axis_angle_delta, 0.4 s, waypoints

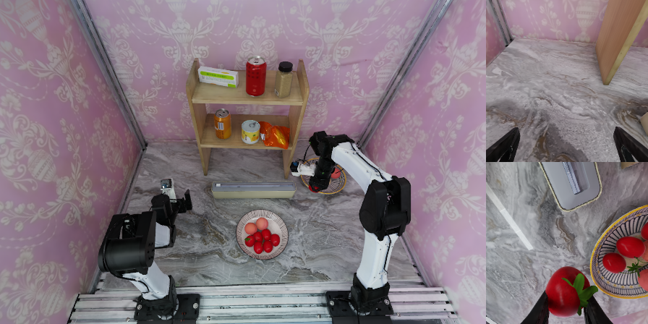R 380 -227 128, 3 -1 -100, 91 -42 3, 33. L 385 333 81, 93 3 -36, 5 -100 5, 94. Camera -135 73 885, 65 -1 -76, -2 -100 0

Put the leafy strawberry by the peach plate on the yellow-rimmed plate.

right position: 6.0 -7.9 -1.1; rotation: -0.02 0.44 -0.90 3.1; gripper: 2.9
left position: 0.0 0.0 0.0; rotation: 0.75 -0.50 -0.44 0.1
